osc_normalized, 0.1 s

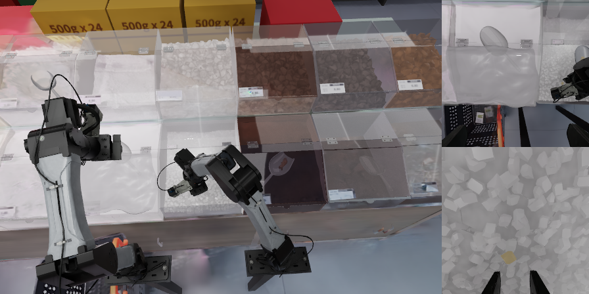R 318 52 54, 10 14 -99, 91 39 15, 28. L 275 277 446, 49 2 -87, 2 -100 -1, 92. Camera -141 -38 1064, 55 -3 -84, -6 -100 -1

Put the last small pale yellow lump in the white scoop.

[0.000, 0.000, 0.000, 0.000, 0.000, 0.000, 0.38, 0.000, 0.000, 0.000, 0.000, 0.000, 0.000, -1.00]
